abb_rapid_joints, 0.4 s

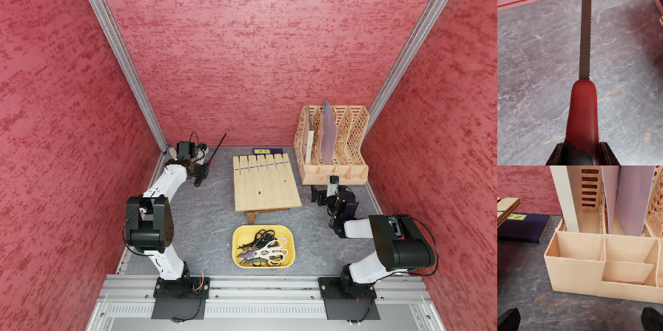R joints 2 90 20 54 -5 -2, 389 -279 112, 95 11 -29, 12 -99 2, 92. L joints -1 100 76 -31 9 12, 452 270 146, 57 -17 -80, -28 -96 1, 29. Camera -121 62 885, 63 0 -77, 0 -100 0
T_ROB_R: MoveAbsJ [1.8,89.9,19.5,53.6,-4.5,-2.4], vmax, fine, tool0;
T_ROB_R: g_MoveTo 92.1;
T_ROB_L: MoveAbsJ [-0.7,99.6,75.9,-30.5,9.0,11.9], vmax, fine, tool0;
T_ROB_L: g_MoveTo 29.2;

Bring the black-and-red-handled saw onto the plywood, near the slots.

T_ROB_L: MoveAbsJ [-0.8,96.2,79.1,-35.2,9.7,11.8], vmax, fine, tool0;
T_ROB_L: g_MoveTo 0.0;
